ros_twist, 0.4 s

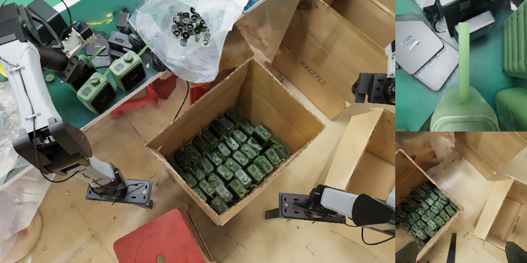R 269 -364 880, 49 -4 -87, -1 -100 4, 92. L 299 406 822, 35 -28 -89, -62 -78 1, 48. Camera -99 47 1487, 34 3 -94, 9 -100 0

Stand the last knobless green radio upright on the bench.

right_twist: {linear: {x: 0.000, y: 0.000, z: 0.000}, angular: {x: 0.00, y: 0.00, z: 0.00}}
right_gripper: {position: 0.092}
left_twist: {linear: {x: 0.001, y: 0.000, z: 0.000}, angular: {x: 0.01, y: -0.01, z: 0.00}}
left_gripper: {position: 0.060}
